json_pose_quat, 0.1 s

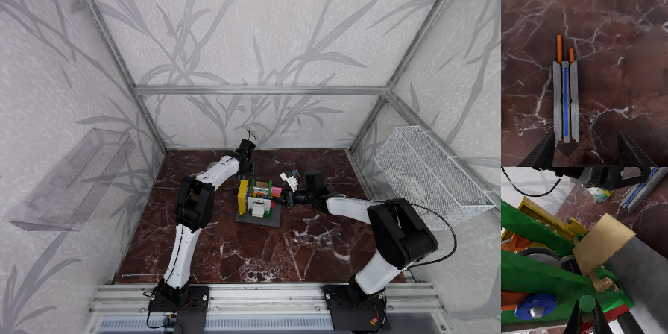R 345 -51 114, 21 89 -41, 60 -45 -66, 12. L 523 79 79, 48 -11 -87, -9 -99 7, 60. Camera -51 61 800, 64 -1 -77, -1 -100 0
{"right": {"position": [0.345, -0.051, 0.114], "rotation": [0.476, -0.811, -0.220, -0.260], "gripper": 0.012}, "left": {"position": [0.523, 0.079, 0.079], "rotation": [0.045, 0.966, -0.036, 0.251], "gripper": 0.060}}

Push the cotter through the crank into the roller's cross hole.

{"right": {"position": [0.341, -0.050, 0.108], "rotation": [0.477, -0.816, -0.216, -0.242], "gripper": 0.001}, "left": {"position": [0.523, 0.078, 0.079], "rotation": [0.045, 0.966, -0.035, 0.251]}}
